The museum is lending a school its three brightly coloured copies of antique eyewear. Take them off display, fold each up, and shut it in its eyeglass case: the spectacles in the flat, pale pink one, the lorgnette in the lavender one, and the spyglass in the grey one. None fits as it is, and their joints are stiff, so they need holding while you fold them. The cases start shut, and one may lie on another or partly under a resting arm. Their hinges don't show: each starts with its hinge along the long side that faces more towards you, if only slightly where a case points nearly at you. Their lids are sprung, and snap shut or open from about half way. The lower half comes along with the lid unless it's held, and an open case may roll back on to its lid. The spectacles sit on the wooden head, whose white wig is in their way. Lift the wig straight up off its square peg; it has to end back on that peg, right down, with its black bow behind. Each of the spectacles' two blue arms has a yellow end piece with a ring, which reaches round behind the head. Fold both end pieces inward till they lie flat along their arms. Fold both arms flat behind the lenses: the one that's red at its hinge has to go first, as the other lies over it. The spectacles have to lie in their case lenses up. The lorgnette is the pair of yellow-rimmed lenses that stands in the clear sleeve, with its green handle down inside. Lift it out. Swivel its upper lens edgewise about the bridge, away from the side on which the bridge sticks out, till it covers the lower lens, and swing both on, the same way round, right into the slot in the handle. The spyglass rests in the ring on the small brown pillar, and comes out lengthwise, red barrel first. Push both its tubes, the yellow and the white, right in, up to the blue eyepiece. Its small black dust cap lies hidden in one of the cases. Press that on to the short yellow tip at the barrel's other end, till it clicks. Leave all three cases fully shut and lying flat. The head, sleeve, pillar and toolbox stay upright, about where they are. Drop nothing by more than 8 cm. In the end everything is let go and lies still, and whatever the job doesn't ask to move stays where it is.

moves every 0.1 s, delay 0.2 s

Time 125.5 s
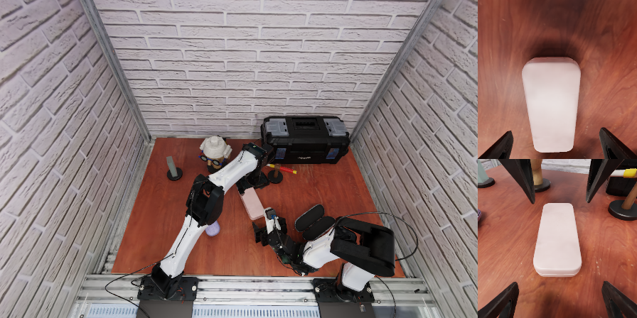C551 R527715342465542584592500538086 L515709372500600499592500538086

R492514514500501499500 L498518497500501499500
R489519518 L498525496
R488517518 L501521500502502498500
R489513515 L506510507505502495500
R489511512500498503500 L506509507505502496500
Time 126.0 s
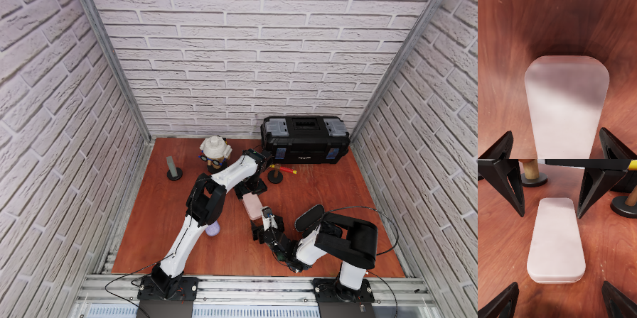C551 R526720346469544584593497536086 L513718369497600495592505538086

R491508508500498503500 L504506506504501496500
R492505505499497502500 L504502506504501497500
R494502502499497502500 L504498505503501497500
R496501500499497502500 L503495505503501497500
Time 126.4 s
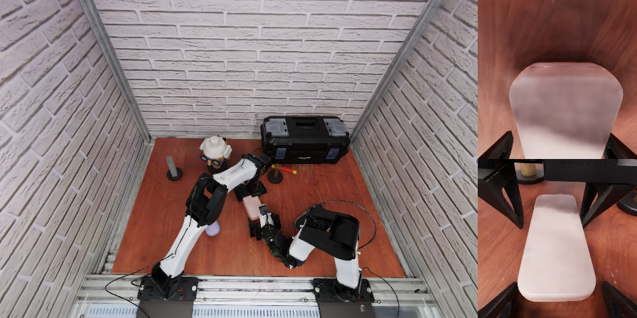C551 R524724351469543585594498535086 L513723369498600496592503538086

R497503498 L502495503502501498500
R498504498 L502495502
R499504498 L501494502
R500503498 L501494502
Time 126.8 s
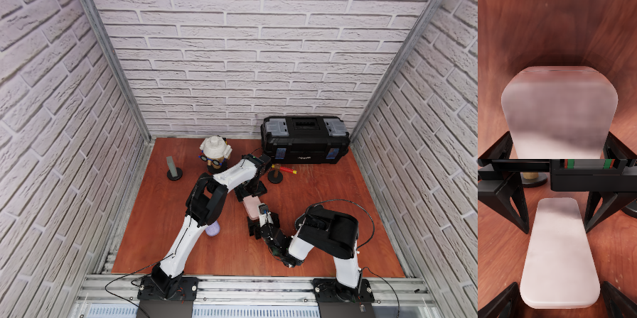C551 R522724351467542585593500536086 L514724370499600497592502538086

R500502498 L501495502
R501502498 L501495502
R501502499 L501495501
R502502499 L501495501
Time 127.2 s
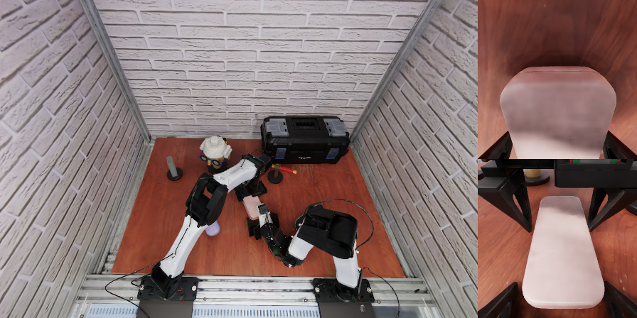C551 R522724351466543584593500538086 L514724370499600498593502538086

R502502499 L500496500
R502502499 L500498500
R502501499
hold
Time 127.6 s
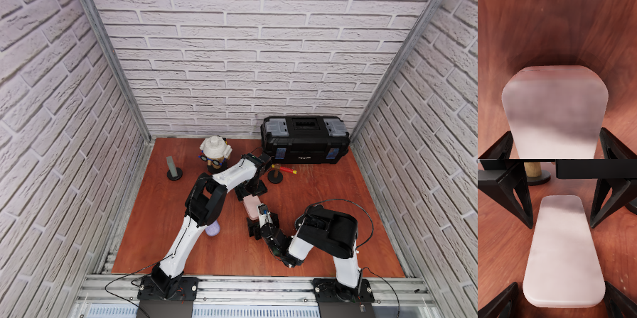C551 R522724351466543584593500538086 L514722371500600499593500537086

hold
hold
hold
R500500500500501500460 L500501500500500500469
R500500500500501500460 L500500500500500500469
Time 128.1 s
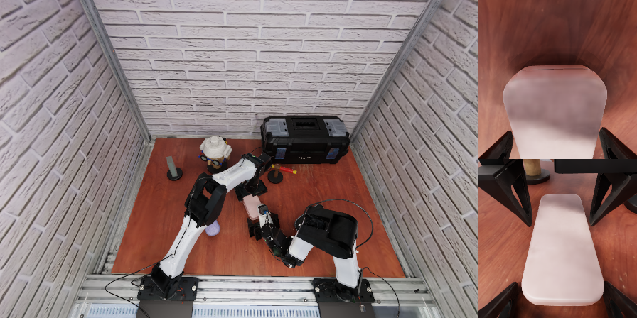C551 R522725351466543584593500538086 L514722371500600499593500537086

R500500500500501500477 L500500500500500500483
R501500501500501500477 L500501500500500500486
R501500501500501499477 L500501500500500500486
L500501500500500500486
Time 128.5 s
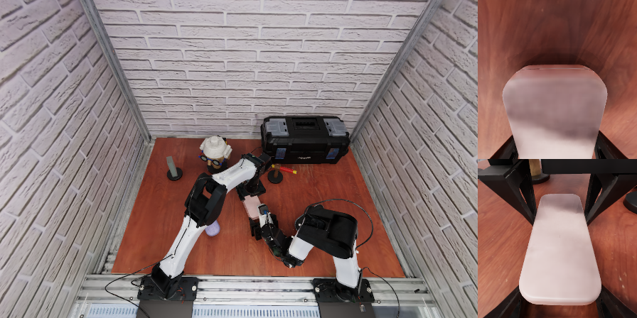C551 R522725351466543584593500538069 L514722371500600499593500537070

L500499500502500494490
L500497500504500489490
L501496499506501485490
R501501501499502503490 L502495501506502482490
R503501502498503504490 L505495503507504479490
R504501502498503504490 L506494503507504478490
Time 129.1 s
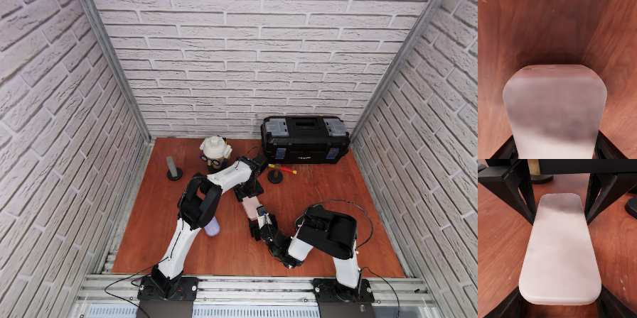C551 R521724350466542584592495540070 L513721370508600504592491539070

R503501503499502503490 L505494503508503477490
R504500503 L504493503509503475490
R503500503 L503493502510503473490
R504500502 L503492502511503471490
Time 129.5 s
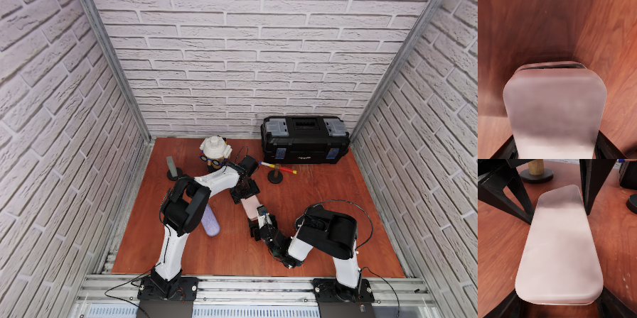C551 R521725350465543583592498539070 L512719369529595512588469536070

R504500502 L502492502511504470490
R505500503 L502493502512504469490
R505500503 L501494501512504470490
R504499502 L501495501511503471490
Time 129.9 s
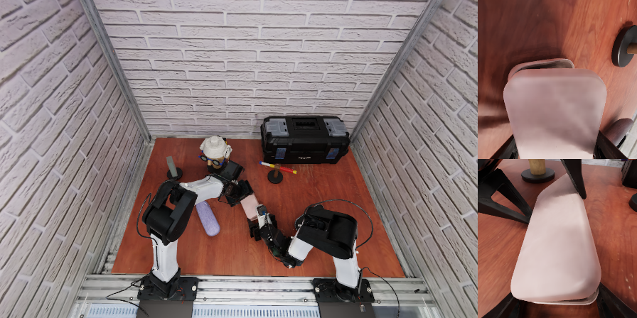C551 R521725350464543583592500540071 L511717369554581522575442531070

R504500502500503499477 L501497499510503474490
R503500502500502499477 L500499499509503476490
R503500502500502499477 L500500499508503479490
R503500502 L500501499508503480490
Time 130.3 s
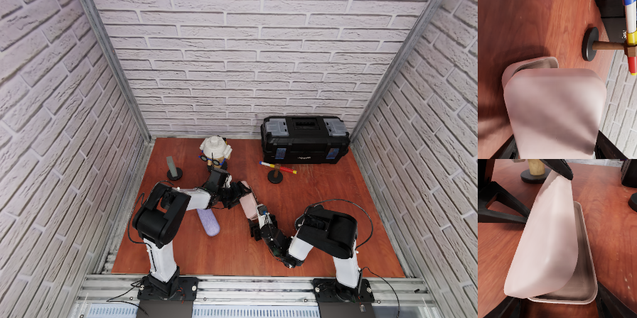C551 R521725350464543583592500540070 L509714369575560530555420523070

R503500502 L500501499507503481490
R502500501 L499502498507503482490
R502500501 L500502498506502486490
L500503498504502489490
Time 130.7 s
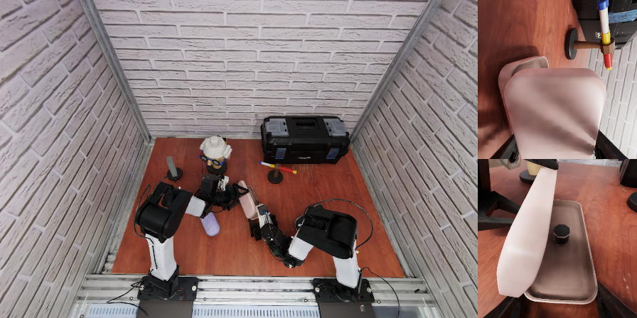C551 R522725350465543583592500539069 L508713368586539534536408515070

L500504498503502493490
L501504498501502495490
L501504498501502497490
L500505497
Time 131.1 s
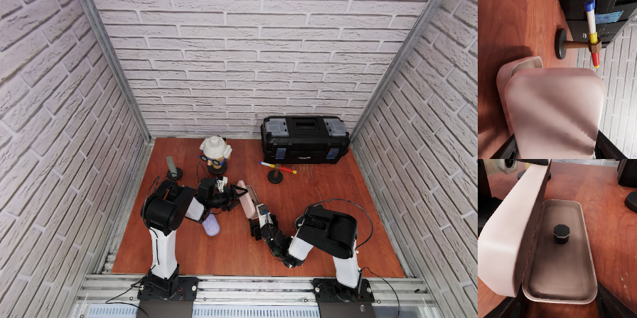C551 R522725351465543583593501538069 L508713369588531535529405512070

L500505497
L500505497
L500505497
L500505497
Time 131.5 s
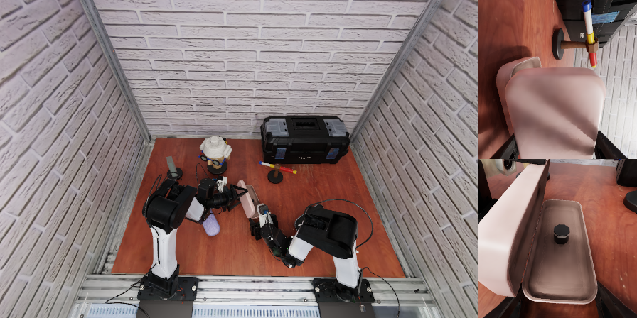C551 R522725351466543584593501537069 L508713369589529535527404511070

L500505497
L500504497
L500504497
L500504497
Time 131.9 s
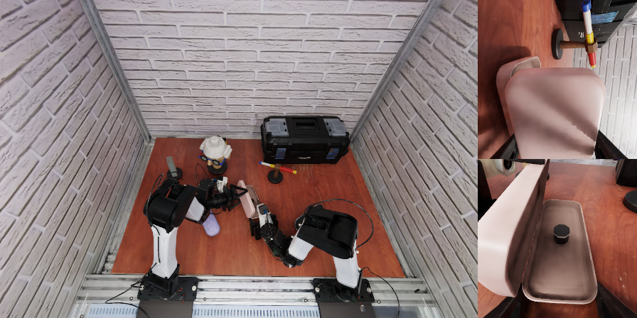C551 R522725351466543584593501537069 L508713369590528535526404511070

L500504497499501501514
L499504497499501501514
L500504497499501501511
R495500496 L501499502
R494500496 L491492499
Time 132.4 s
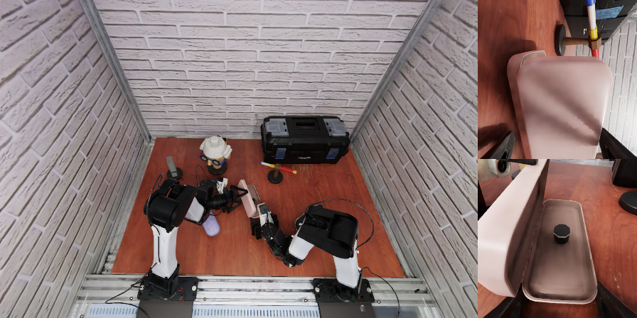C551 R523725352468543584593499536069 L508714367590529533527404510083

R494500496 L482486495
R495500496 L476473493
R495500496 L475461493
R494500496 L484446498502499501500
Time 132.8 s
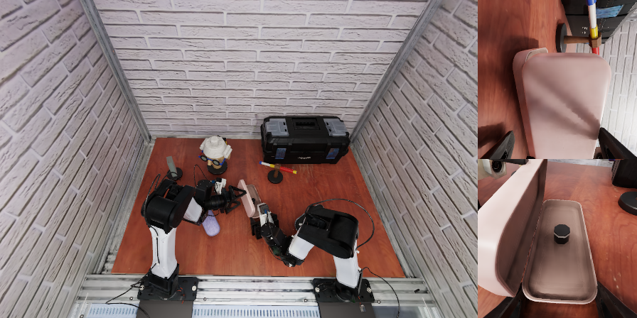C551 R524725352469543585594499535069 L503714365589532532528405514083

R494500496 L491440500503500504500
R495500497 L494465493492499517500
R496500498 L493490489482498530500
R496500497 L496501489479497539500
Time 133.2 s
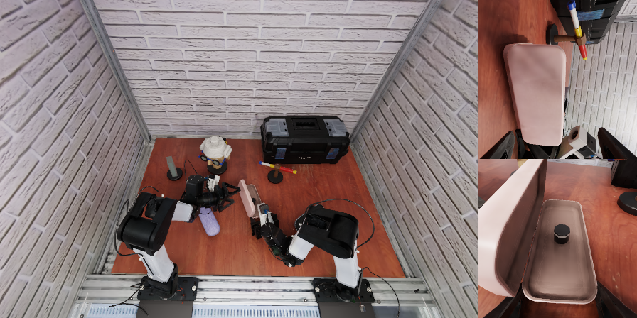C551 R524725352469543585594499535069 L499699363588535531532406513083

R496500497 L498503487479498545500
R496500498 L498497490482498547500
R496500498 L497492494484498549500
R496500498 L496497495484498549500
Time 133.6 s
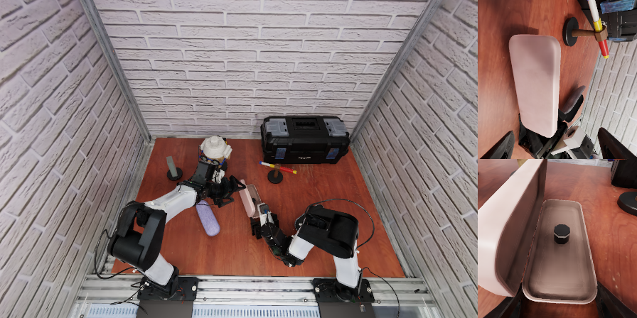C551 R524725352469543585594499535069 L503696362574564522559423525083

R497500498 L495500495485498550500
R497500498 L497509497487498547460
R497500499 L500514501490498545460
R498500499 L502528504493497538472
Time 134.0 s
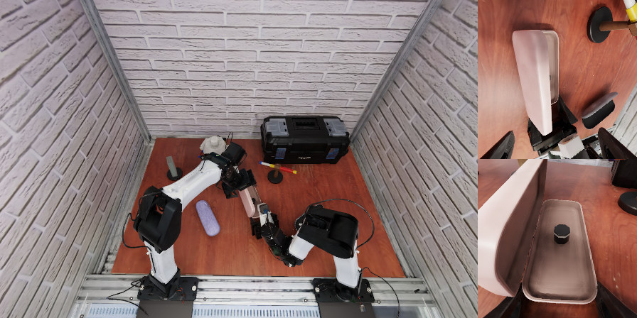C551 R524725352468543584593499536069 L511694364537593507588463528065

R498500499 L504537507495496532492
R498500499 L500534505498496523500
R498500499 L500525507501496515500
R498500499 L494520505501495510500
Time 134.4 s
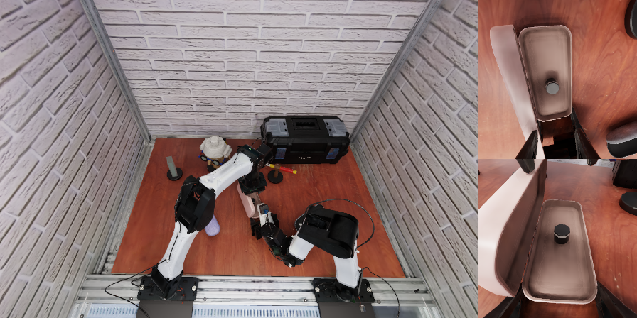C551 R523725352468543584593498536069 L518703365511599498596489526037

L492518503500495509500
R498500499 L489518502499495509500
L487517502499495509500
L486516501499495510500
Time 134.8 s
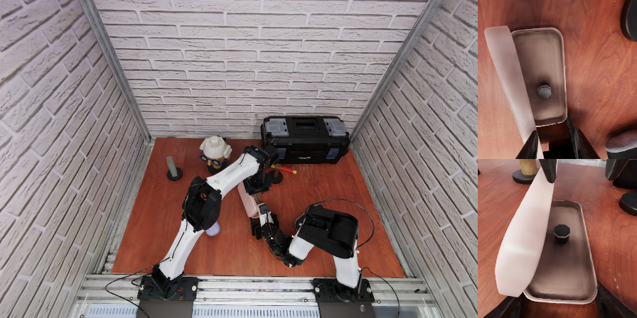C551 R523725352468543584593498536069 L521705366509600500596491525036

L485516501499495510500
L485516501499495510500
L484516501499495510500
L483515501499495510500
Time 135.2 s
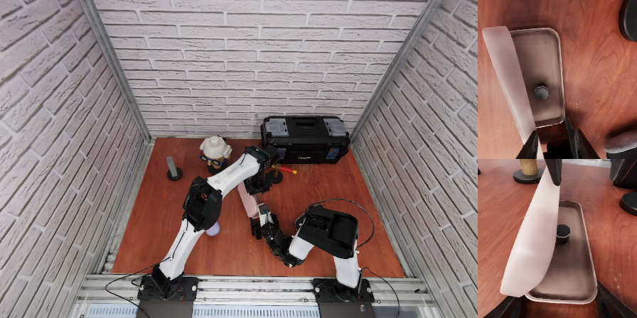C551 R523725351468543584593498537069 L522705366510600500596491525036

L483515501499495510500
L483515501499495510500
L479513499499495510500
L475511498499495510500
L470510496499495511500
L463508493498495512500
R501499502 L458506493498495513500
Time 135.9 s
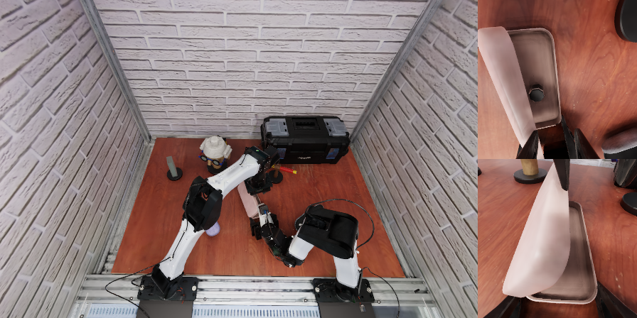C551 R523725351467543584593499537069 L523706366512599501596488525036

R504499504 L456504493498495513500
R506500505501504500490 L456504493498495514500
R506499505501504500490 L455505493498496514500
R506499504501504500490 L457507494498496514500
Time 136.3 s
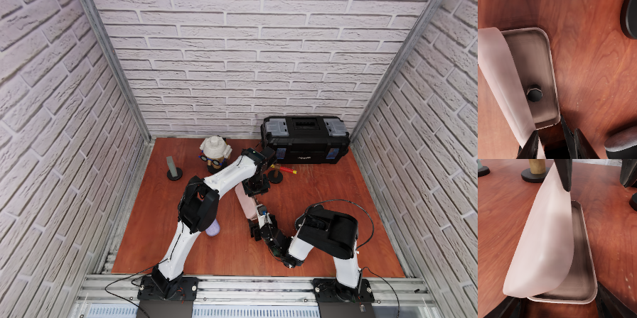C551 R521725350464544582592500540069 L521706365513599501596487526036

R505500504501504500490 L458508494497496515500
R505500503501504500490 L459509495497495516500
R505499504501503500490 L459509495496495517500
R505499503501503500490 L460500495497495517500
